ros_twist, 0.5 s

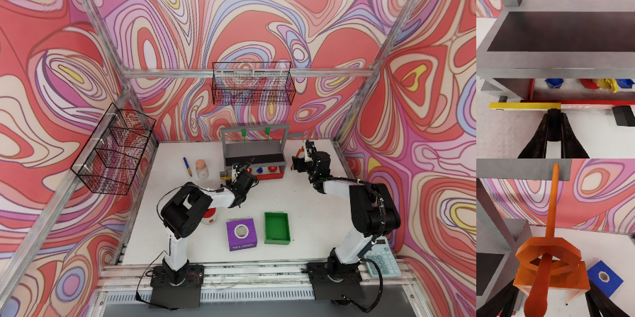R 489 -257 141, 91 12 -38, 14 -99 0, 76. L 406 73 66, 81 7 -58, 8 -100 -1, 16. Camera -140 69 891, 64 -1 -77, -2 -100 -1

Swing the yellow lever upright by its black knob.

right_twist: {linear: {x: 0.000, y: 0.000, z: 0.000}, angular: {x: 0.00, y: 0.00, z: 0.00}}
right_gripper: {position: 0.075}
left_twist: {linear: {x: -0.005, y: 0.041, z: 0.087}, angular: {x: -0.59, y: -0.04, z: -0.02}}
left_gripper: {position: 0.015}
